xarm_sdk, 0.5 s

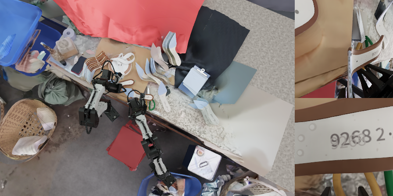R 215 152 29, 43 24 -87, 56 -83 4, 30. L 184 303 109, 51 -50 -70, 35 -63 70, 2. Camera 75 -70 1344, 15 17 -97, 74 -67 0
right.set_servo_cartesian([214.9, 152.0, 29.0, 177.2, -29.5, 35.1])
right.set_gripper_position(271)
left.set_servo_cartesian([184.4, 303.4, 109.1, 135.2, -8.1, 37.2])
left.set_gripper_position(18)

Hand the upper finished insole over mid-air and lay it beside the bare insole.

right.set_servo_cartesian([245.1, 117.6, 113.8, 178.9, -30.8, 50.6])
right.set_gripper_position(272)
left.set_servo_cartesian([240.6, 277.9, 129.1, 135.7, -7.5, 32.3])
left.set_gripper_position(0)
